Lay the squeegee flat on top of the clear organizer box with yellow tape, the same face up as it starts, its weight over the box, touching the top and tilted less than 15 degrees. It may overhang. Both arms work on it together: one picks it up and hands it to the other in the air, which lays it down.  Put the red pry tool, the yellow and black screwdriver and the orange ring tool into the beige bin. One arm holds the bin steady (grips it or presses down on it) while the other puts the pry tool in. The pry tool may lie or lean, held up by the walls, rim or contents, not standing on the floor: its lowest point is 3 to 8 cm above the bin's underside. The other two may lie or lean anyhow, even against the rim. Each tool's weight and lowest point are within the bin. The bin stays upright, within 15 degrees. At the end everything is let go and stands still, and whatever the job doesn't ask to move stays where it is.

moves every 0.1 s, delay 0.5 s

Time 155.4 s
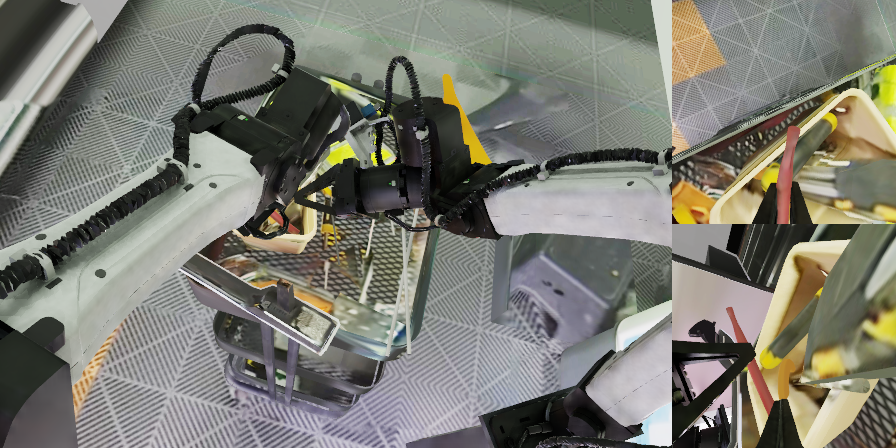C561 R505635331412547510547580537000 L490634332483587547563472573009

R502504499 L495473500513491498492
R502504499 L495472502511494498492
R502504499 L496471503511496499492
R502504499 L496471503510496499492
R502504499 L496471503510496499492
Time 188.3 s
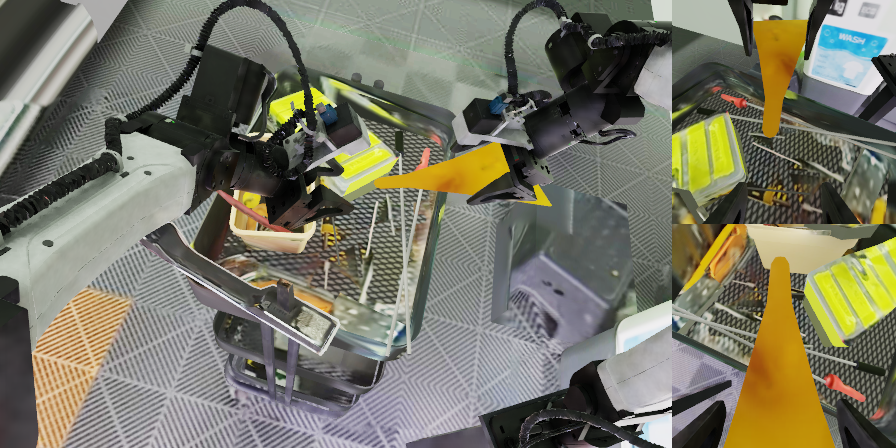C561 R559626338439579494484496599078 L520623328584552516519499402052

R490483486493499507500
R490483486493499507500
R491485487493499507500
R493489488494499505500
R496493490495499503500
R497496491496500502500
R498496493496500502500
R498497493496500502500
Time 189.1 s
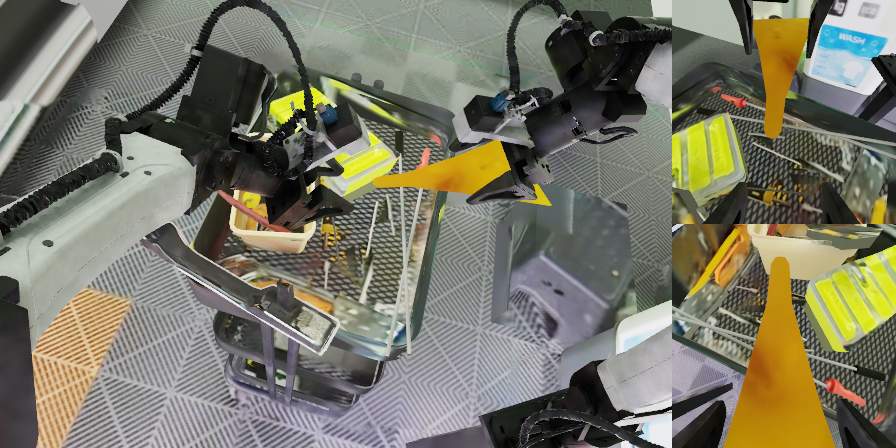C561 R558624337437578492483497599078 L520623328584552516519499402052

R499497493497500501500
R499497493497500501500
R499497493497500501500
R499497493497500501500
R499497493497500501500
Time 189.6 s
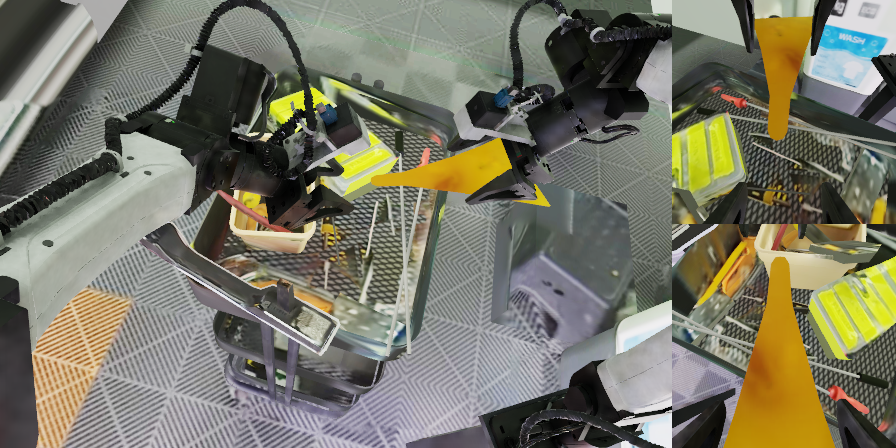C561 R557622336435576490483498598078 L520623328584552516519499402052

R499497493497500501500
R499497494497500501500
R499498496
R499498497
R500499498
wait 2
L514501503
L524502506500501501500
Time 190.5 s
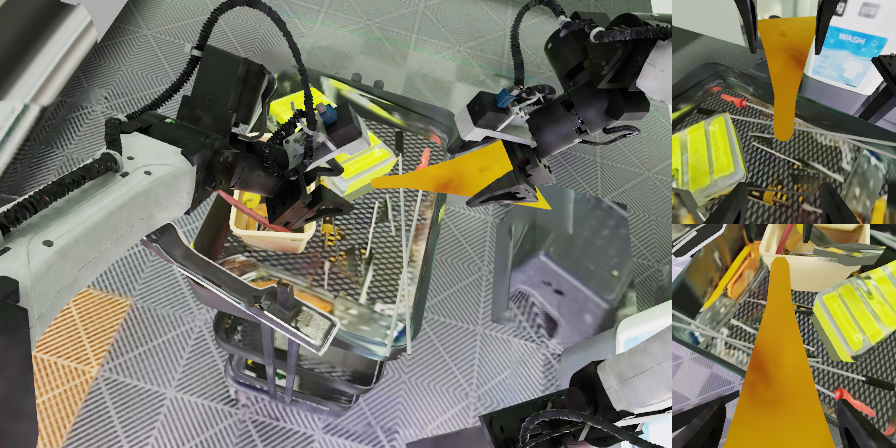C561 R557622334435575488483500598078 L520623328584552516519499402052

L527502507
L529502507501500502494
L524502506501499503494
L520501509502498503500
L515502508502497503500
L512503506501497503500
L512504505501498502500
L512503506501498502500
